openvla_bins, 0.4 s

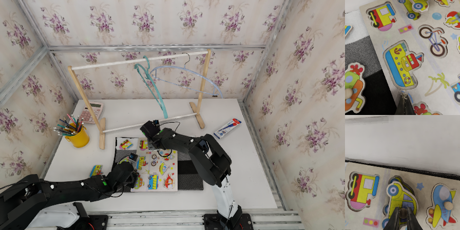R -78 152 953, -10 19 98, 98 -12 13, 12. L -185 279 877, 28 -1 96, 91 32 -27, 0. Camera 875, 1 -65 -76

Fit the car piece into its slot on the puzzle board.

127 132 134 125 130 128 0 128 128 128 128 128 128 0
